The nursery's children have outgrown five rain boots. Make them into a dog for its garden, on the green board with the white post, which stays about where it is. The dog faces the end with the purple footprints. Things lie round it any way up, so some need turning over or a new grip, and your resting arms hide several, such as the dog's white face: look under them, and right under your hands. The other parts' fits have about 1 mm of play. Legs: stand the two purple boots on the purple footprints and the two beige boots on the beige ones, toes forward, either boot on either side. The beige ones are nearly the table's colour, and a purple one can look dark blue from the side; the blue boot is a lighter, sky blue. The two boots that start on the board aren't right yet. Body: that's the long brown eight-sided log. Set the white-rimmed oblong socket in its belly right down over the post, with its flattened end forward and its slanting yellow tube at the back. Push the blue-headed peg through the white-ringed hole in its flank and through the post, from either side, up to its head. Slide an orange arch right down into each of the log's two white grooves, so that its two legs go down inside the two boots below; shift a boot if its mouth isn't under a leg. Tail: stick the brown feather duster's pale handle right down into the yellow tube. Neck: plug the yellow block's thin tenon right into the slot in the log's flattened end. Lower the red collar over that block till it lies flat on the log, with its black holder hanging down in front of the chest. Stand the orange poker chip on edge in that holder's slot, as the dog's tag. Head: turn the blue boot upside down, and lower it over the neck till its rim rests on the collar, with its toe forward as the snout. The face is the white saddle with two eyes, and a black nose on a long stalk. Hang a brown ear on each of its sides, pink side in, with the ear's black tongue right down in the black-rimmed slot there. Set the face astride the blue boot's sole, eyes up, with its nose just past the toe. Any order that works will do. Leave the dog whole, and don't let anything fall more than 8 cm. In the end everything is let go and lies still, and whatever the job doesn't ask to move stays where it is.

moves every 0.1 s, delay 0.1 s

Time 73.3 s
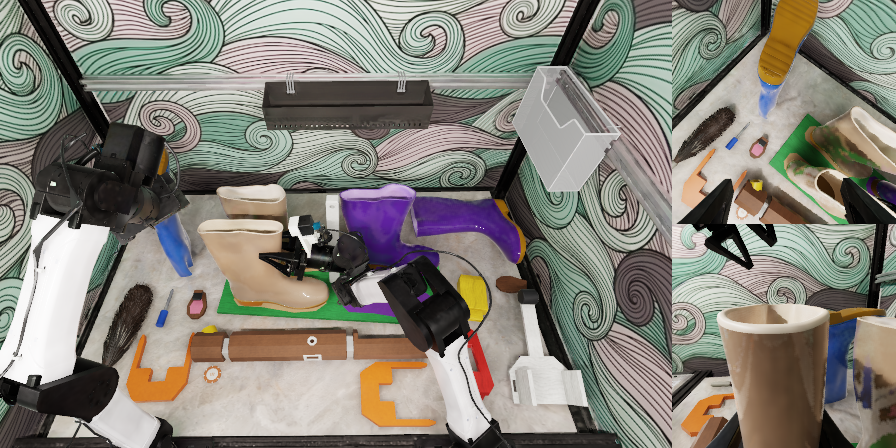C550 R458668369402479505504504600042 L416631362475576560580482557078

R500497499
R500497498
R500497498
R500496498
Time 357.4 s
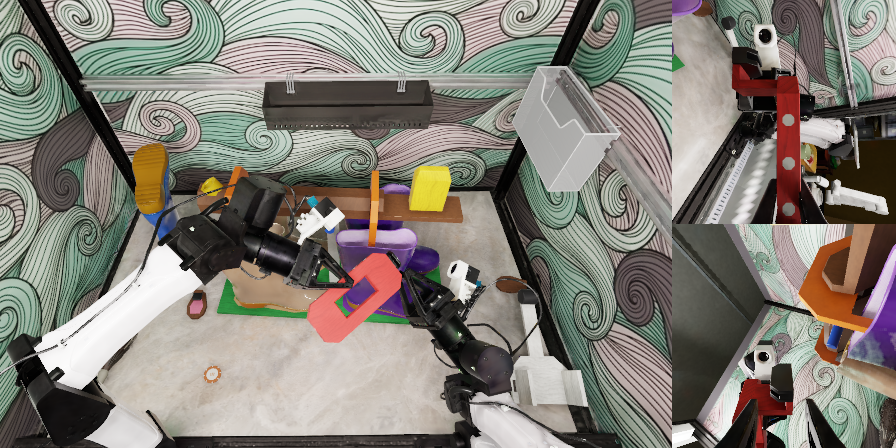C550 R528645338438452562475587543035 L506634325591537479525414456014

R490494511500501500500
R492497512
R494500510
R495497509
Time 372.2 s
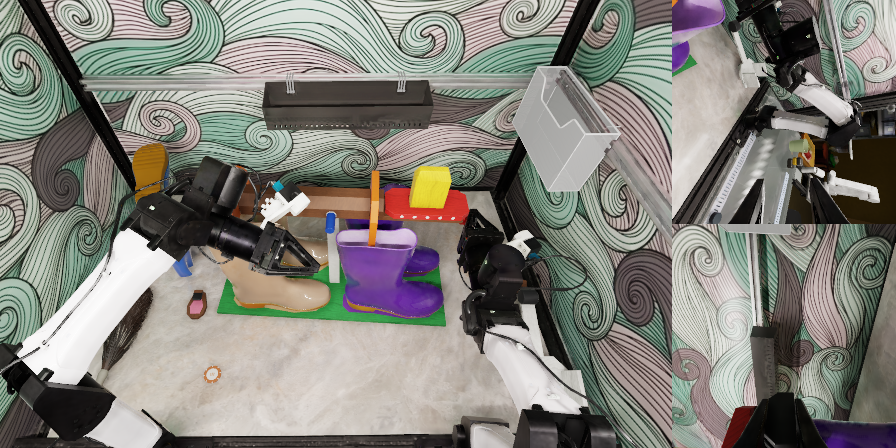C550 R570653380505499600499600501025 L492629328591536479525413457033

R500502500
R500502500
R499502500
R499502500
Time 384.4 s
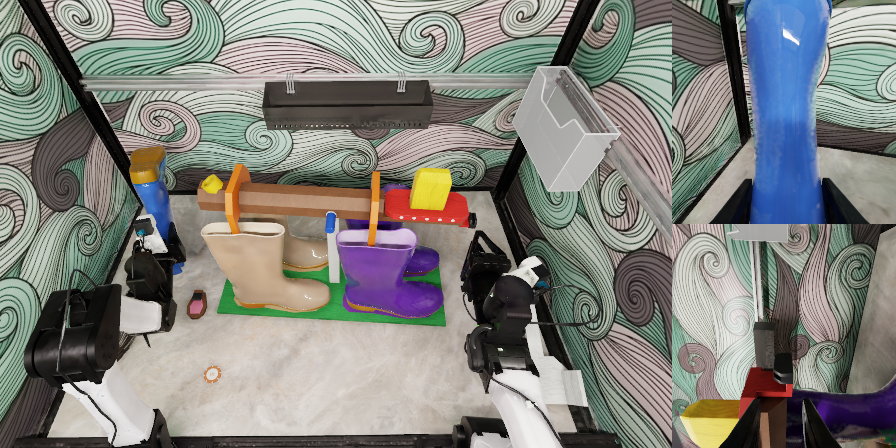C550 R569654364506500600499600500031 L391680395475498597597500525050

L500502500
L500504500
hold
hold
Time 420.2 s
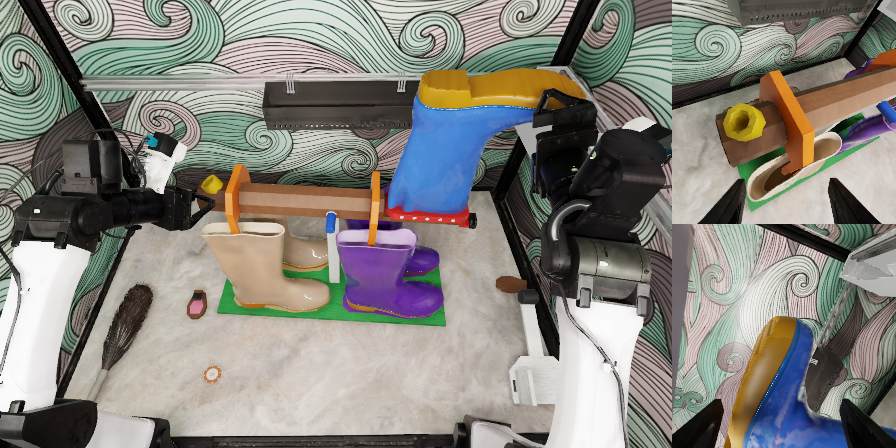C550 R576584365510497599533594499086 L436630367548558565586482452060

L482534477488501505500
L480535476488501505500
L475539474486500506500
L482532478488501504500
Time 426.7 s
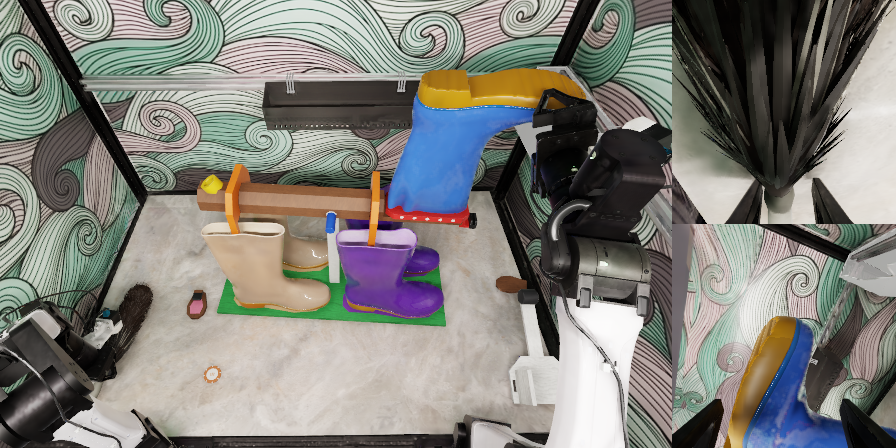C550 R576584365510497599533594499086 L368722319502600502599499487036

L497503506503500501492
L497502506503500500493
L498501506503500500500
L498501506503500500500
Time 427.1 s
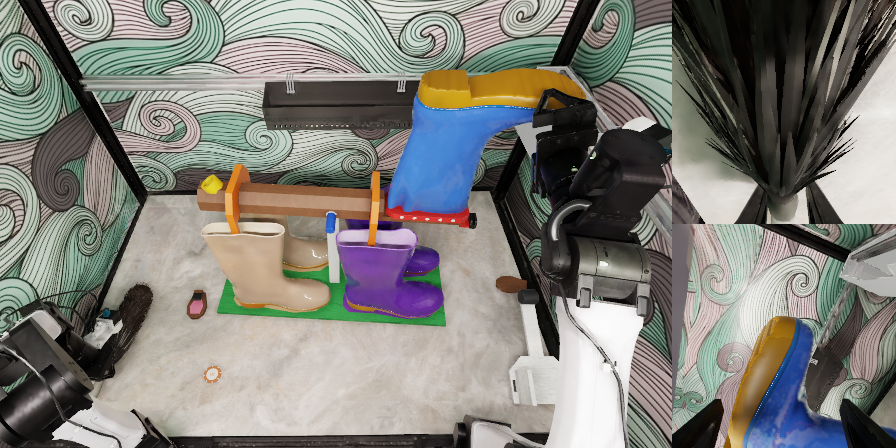C550 R576584365510497599533594499086 L367723320501600502599499487028

L498500505503499500500
L498500505
L498500503502499500493
L499500502501499500493
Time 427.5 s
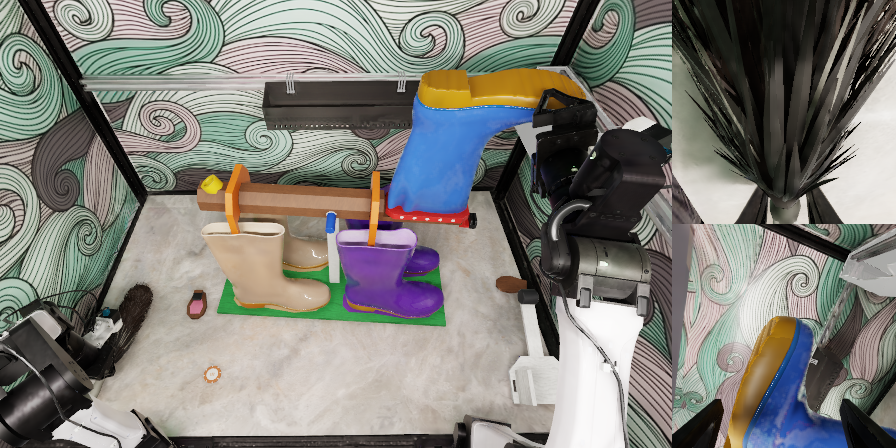C550 R576584365510497599533594499086 L367723321501600504599499487026

hold
hold
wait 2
L500500500500500500490
L500500500500500500490
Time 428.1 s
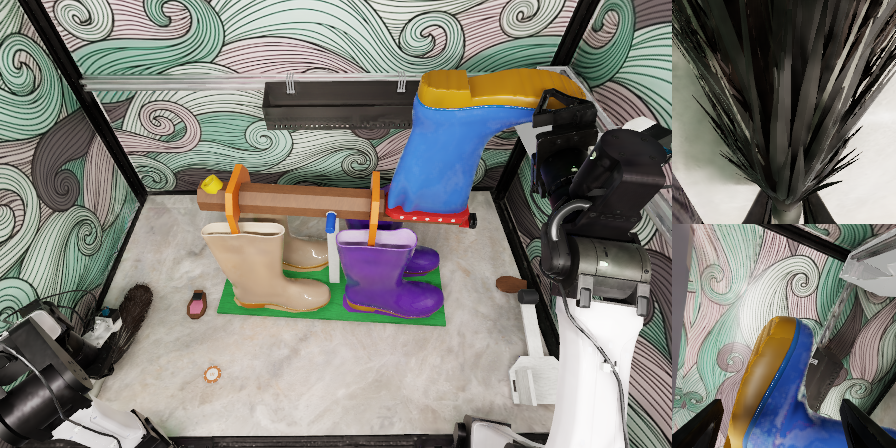C550 R576584365510497599533594499086 L367723321501600505599500487020

L500500500500500500494
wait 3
L500487500
L500475499
L500463499
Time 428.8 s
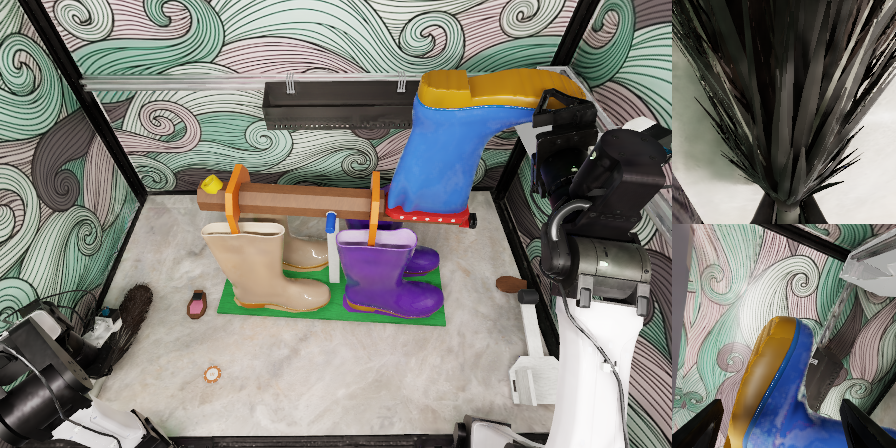C550 R576584365510497599533594499086 L367723321502600505599499487014

L499454501
L500464500
L503478497
L505490495
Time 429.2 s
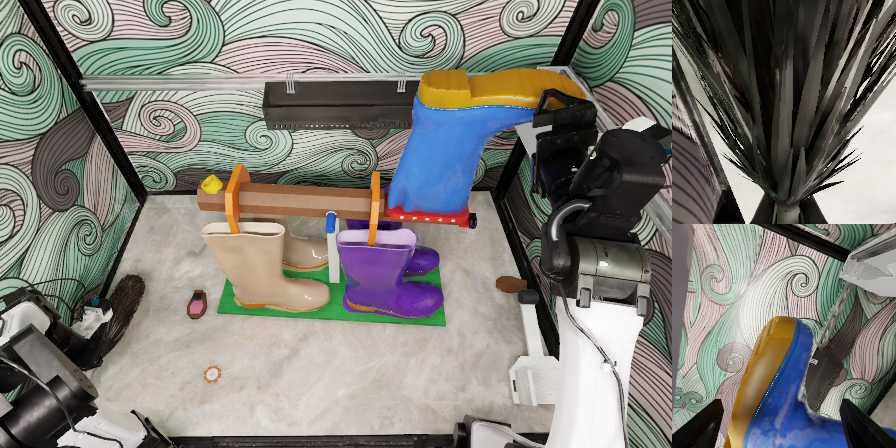C550 R576584365510497599533594499086 L366713322500600506599500487014

L503493497
L501492499
L500492500
L499493501
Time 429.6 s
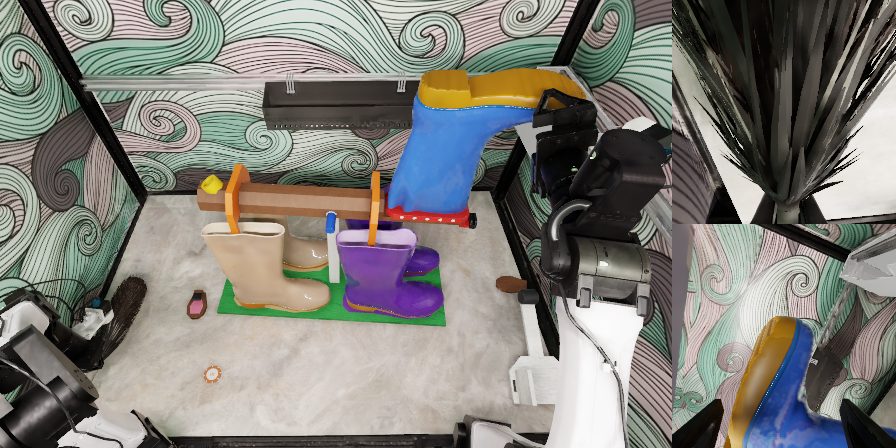C550 R576584365510497599533594499086 L367712320502600504599498487014

L498494502
L498496502
L499498501
hold
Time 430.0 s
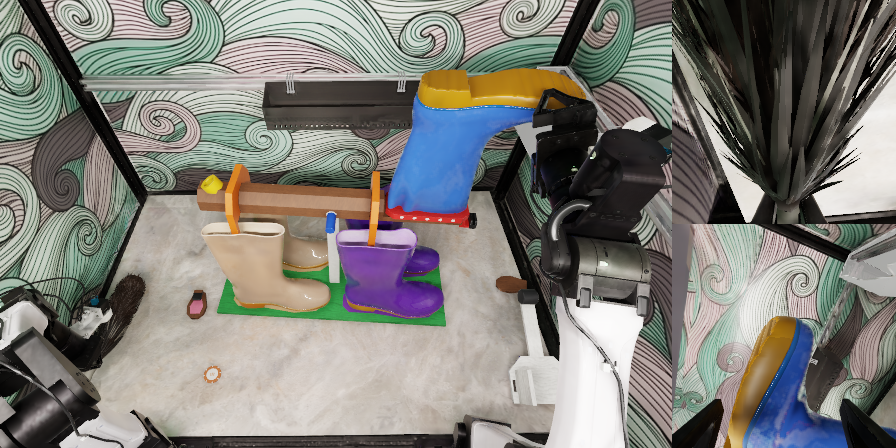C550 R576584365510497599533594499086 L367711321501600505599499487014

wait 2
R486502496498497498500 L506492509505500498500
R471504491497493497500 L512485517509501495500
R470505489497493496500 L513484518510501494500
R468508487496493495500 L517482520511501493500
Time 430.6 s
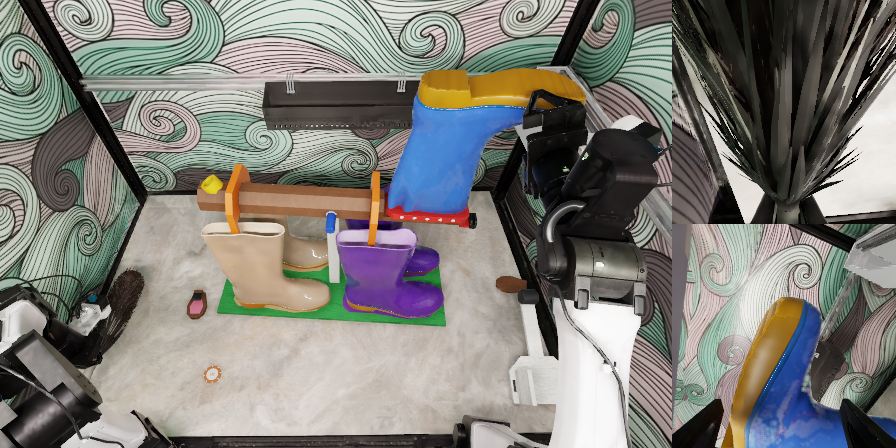C550 R571585365505498600534594500086 L368708323503599510599499488014

R467512488495493494500 L522482521512502491500
R461516491493491493500 L525478524513502489500
R474516495493494494500 L520483520511501491500
R475517496493495493500 L520483520511501491500
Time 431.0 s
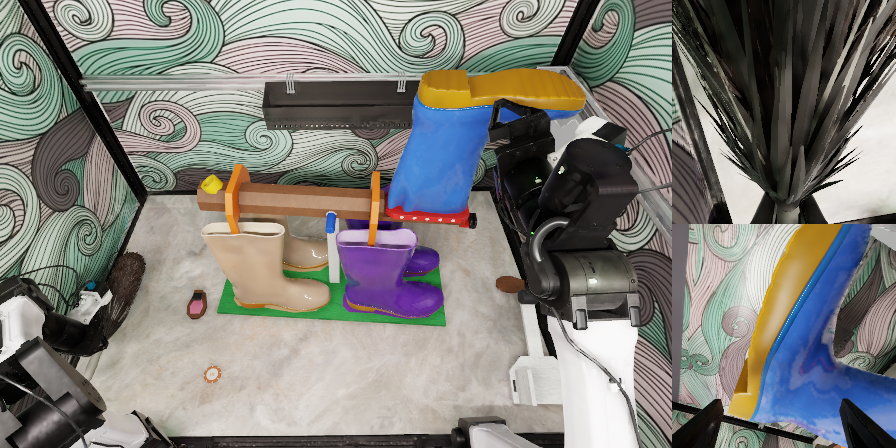C550 R558586361493500600538592503086 L372702329509597522599494486014

R472518496493494492500 L522482521512501490500
R461519495493491492500 L524477524514502489500
R474517497494494493500 L519481520511502492500
R475518499494495493500 L520480521512502491500
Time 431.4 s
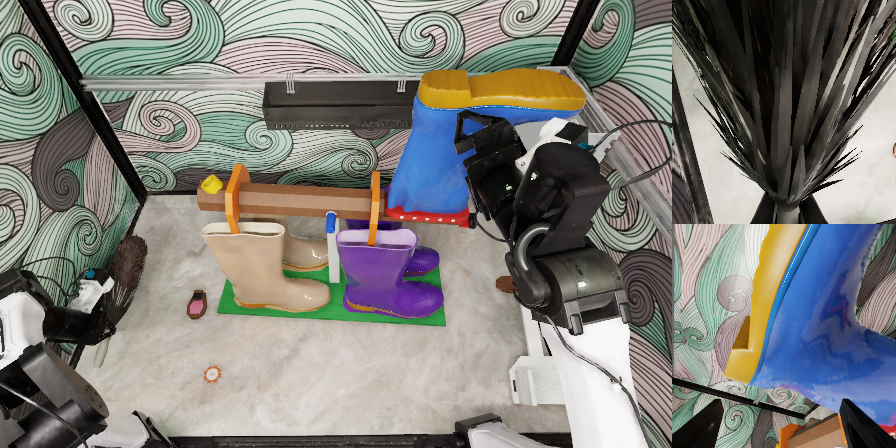C550 R547589359482505598544590503086 L377696335517593533598488485014

R471519501494494492500 L521479522512502490500
R461522501493491491500 L523474525514502489500
R472520503493494492500 L518479520512502492500
R473520503494495492500 L519478520513502492500
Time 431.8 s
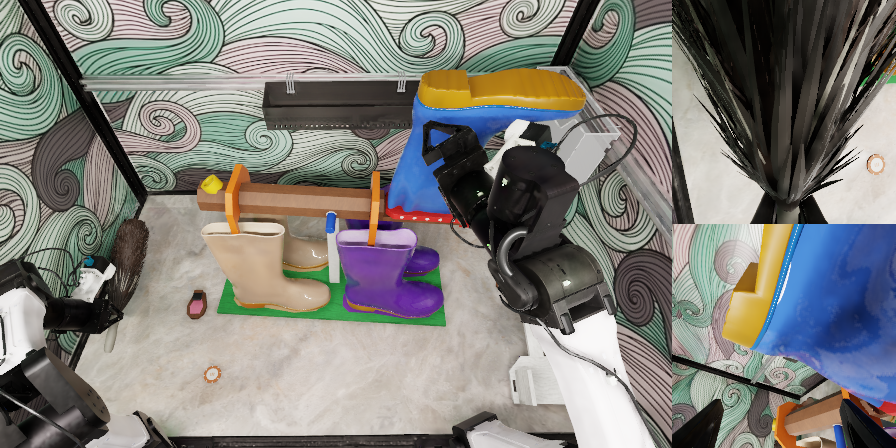C550 R536592359473509596548587505086 L382690340524587542597482482014

R470519501494494492500 L520477522513502491500
R462519499495492492500 L522473526515502489500
R473516501495495493500 L516477522513502492500
R474515501496495493500 L515476523514502492500
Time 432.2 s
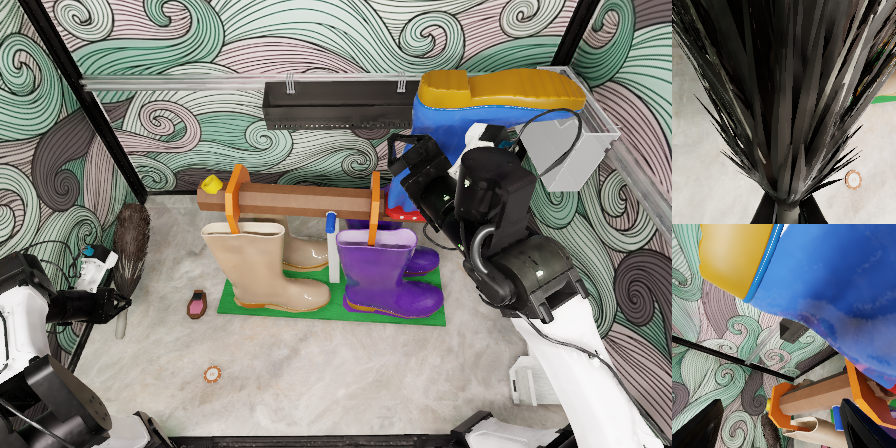C550 R524597359465516592553584506086 L388684345532580550595476479014

R471515501496494493500 L516473525515502492500
R462515499496492493500 L518468529517502491500
R472511500497494494500 L514474524515502493500
R473510499498495494500 L513472524516502493500
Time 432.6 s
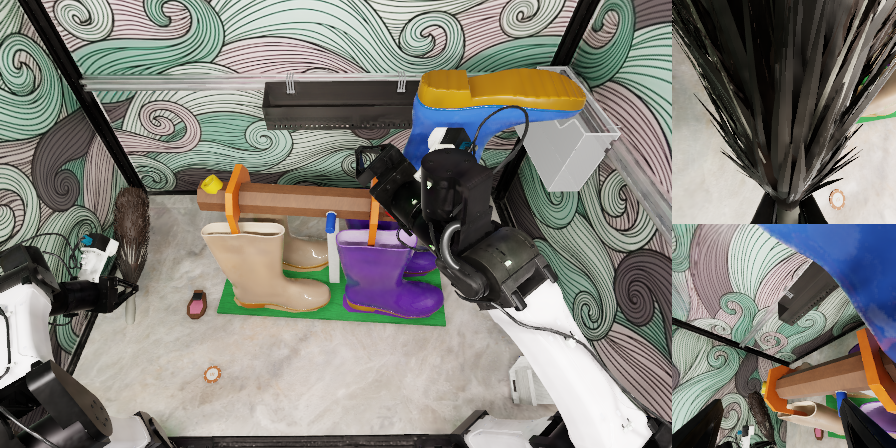C550 R513603359458522588558581507086 L392677350538572558593471476014

R472508498498494494500 L514470525516503492500
R464509497498492493500 L517466528518504491500
R473508499498494494500 L513471524515503493500
R473512499498494494500 L512469524516503493500
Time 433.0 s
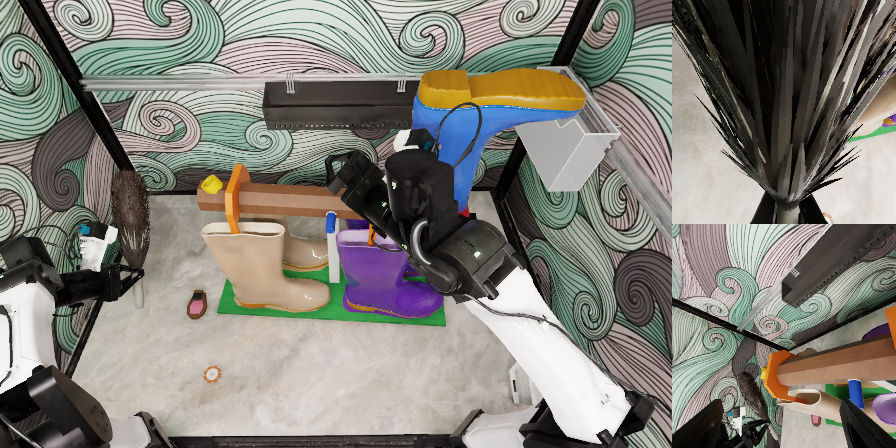C550 R502606359452527584561579510086 L397671356544561565590466471014

R470512498498493494500 L513465525517503493500
R462512497498491494500 L515460527519504492500
R471509498499494495500 L512466523516504494500
R470511497499493495500 L511464523517504494500
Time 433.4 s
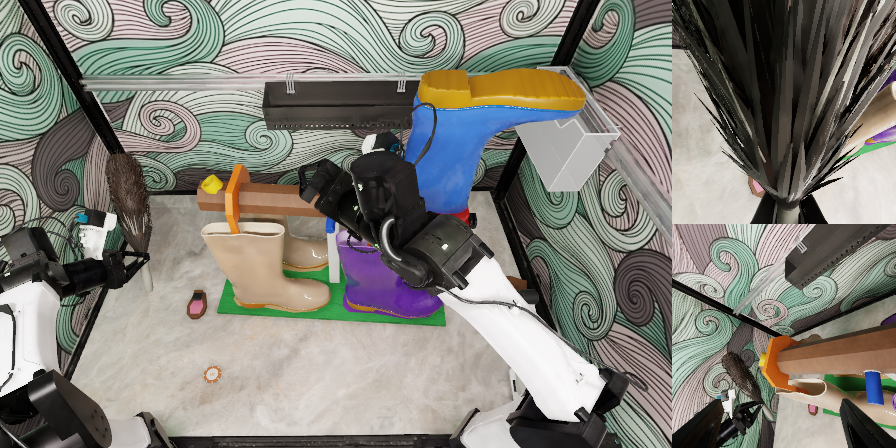C550 R492611359448532579565575513086 L401663361550550571586462467014

R468510496499492495500 L512461524517504493500
R461511496499490495500 L514457526519504492500
R469509497499492496500 L511464521516504494500
R469512496498492495500 L510463520517504495500
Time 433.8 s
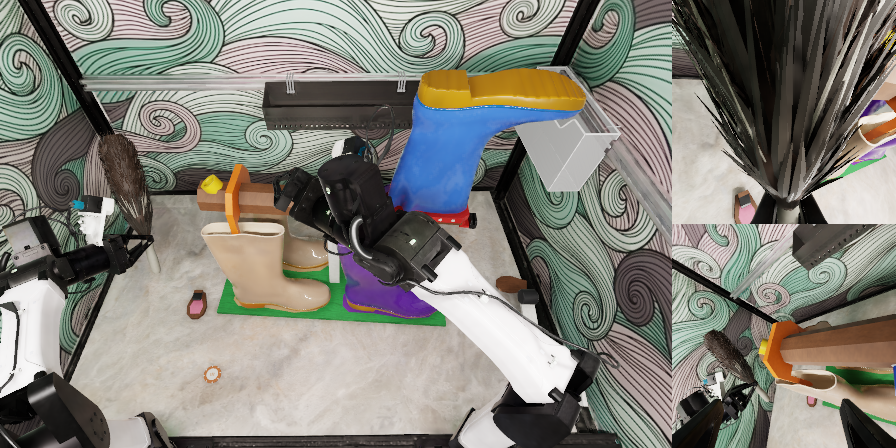C550 R482616359444536574567572516086 L404655367555538575582458461014

R466511494499491496500 L511462519517504494500
R459512493499490495500 L513458521518505494500
R469511494499492496500 L511466517515504496500
R468513495499492496500 L510468516515504496500
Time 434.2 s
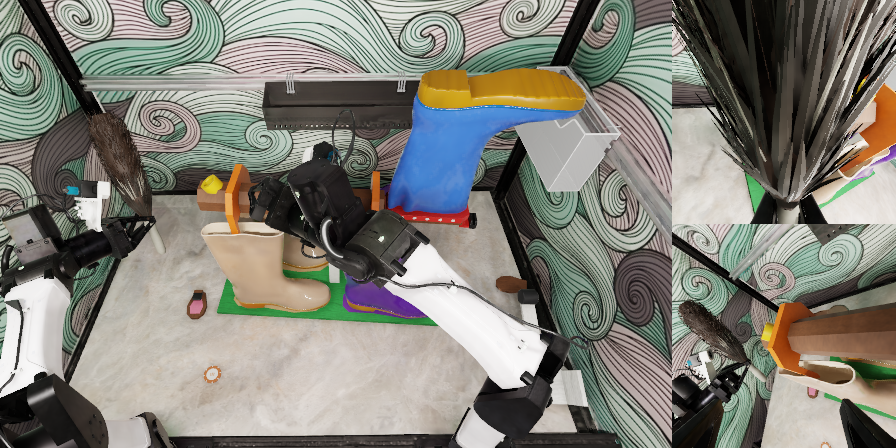C550 R471621358439540569569570520086 L407646372559525577578457455014

R468514494499491495500 L509467517515504495500
R460514493499489495500 L511464518516504494500
R468513493499491496500 L508474515512503496500
R469517493498491495500 L508474516512503495500
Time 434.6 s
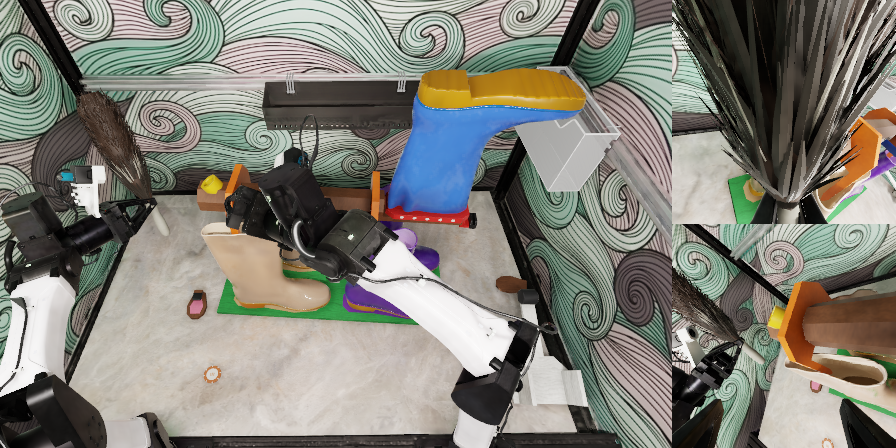C550 R461625357436543564570567525086 L410636375562512578574458448014

R468518492498491495500 L509472518513503494500
R470514493499491496500 L509474517513503495500
R480512493499493497500 L509473516514503495500
R491507494499496497500 L509471515515502495500
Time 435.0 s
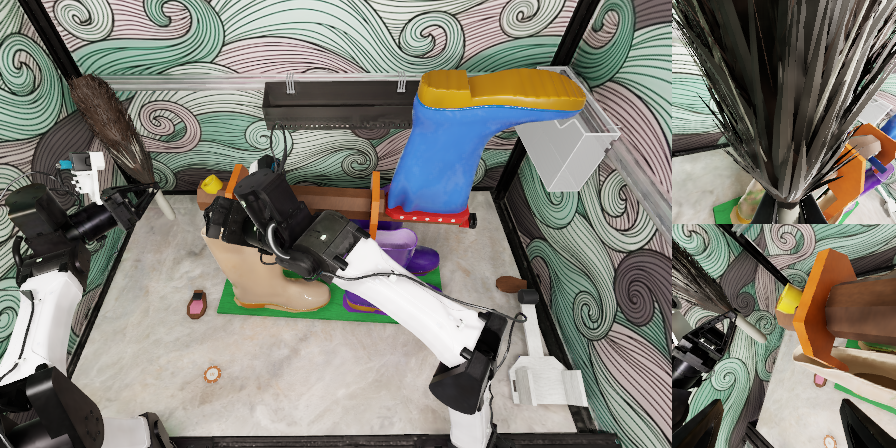C550 R452630356433546558570565530086 L413629379565502576569457442014

R497500495 L510472514515501495500
R497499496 L509473513514501495500
R497500496 L507475512514500495500
R497501496 L505477512513499495500
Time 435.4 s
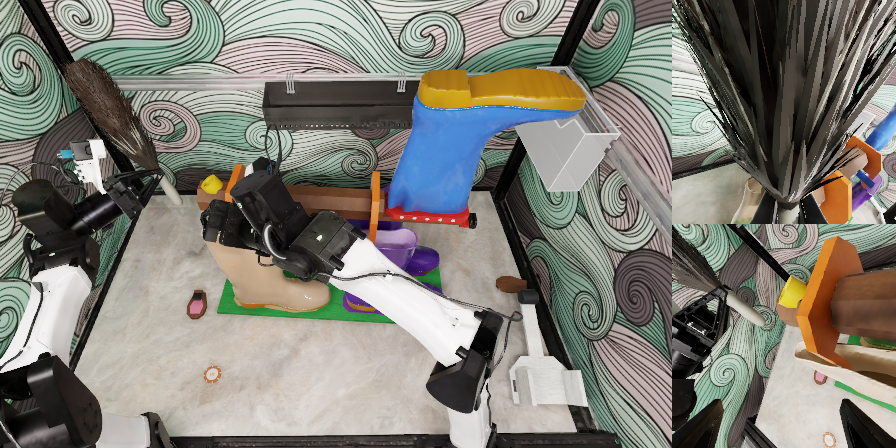C550 R451631355432546557570565531086 L417623382568491573564458435014

R497503497 L506479511513498495500
R498504498 L507479510513498495500
R499503499 L508481510513498495500
L509484510513498495500
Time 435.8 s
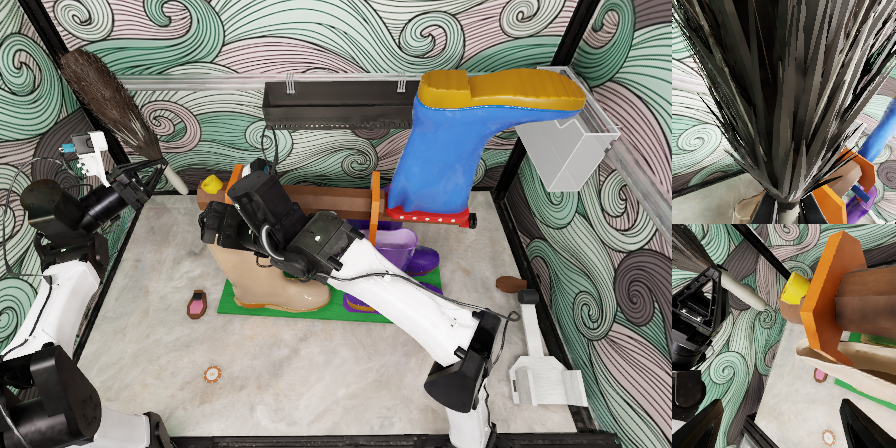C550 R450631355432547556570564531086 L420618383569483571560459431014

L508486510512498495500
L508488509512498495500
L505491508510498495500
L504495506509498496500
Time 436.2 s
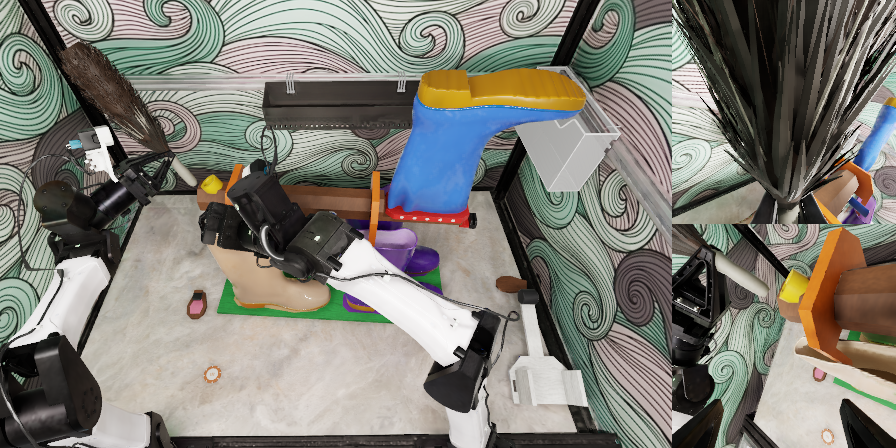C550 R450631355432548556571564531086 L424615385569475568557462427014

L504498505508497496500
L505502505507497496500
L505506506506498496500
L502507507504497497500
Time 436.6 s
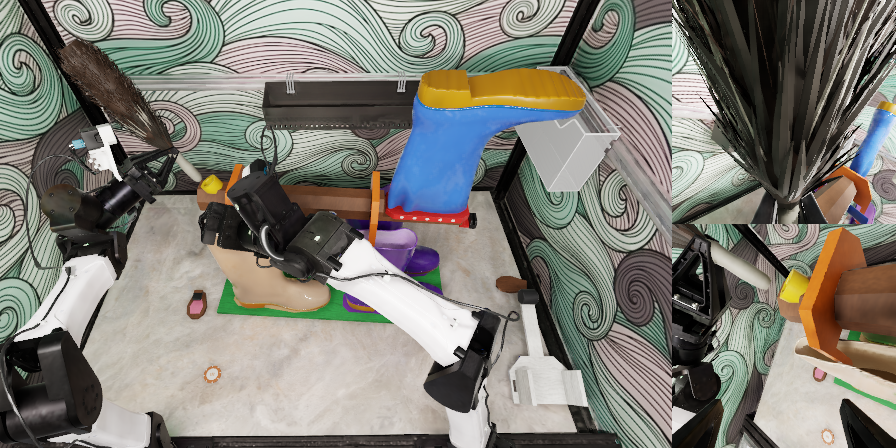C550 R450631354432548556571564531086 L426613385569470566556465425014

L499507508503497497500
L498505506503497498500
L498506506503497498500
L498506506503497498500
